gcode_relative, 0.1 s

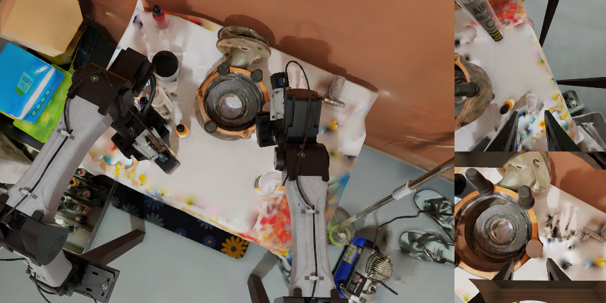R 503 -52 119, 38 34 -86, 50 -86 -12, 49. L 344 144 160, -22 -45 -87, -91 42 1, 37. Camera 314 -15 972, 9 3 -100, 35 -94 1

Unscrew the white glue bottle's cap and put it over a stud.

T1 G91 G1 X-2.7 Y-0.8 Z11.8 A0.2 B-0.8 C0.1 S49.8
T2 G91 G1 X0.0 Y0.0 Z0.0 A0.0 B0.0 C0.0 S35.8
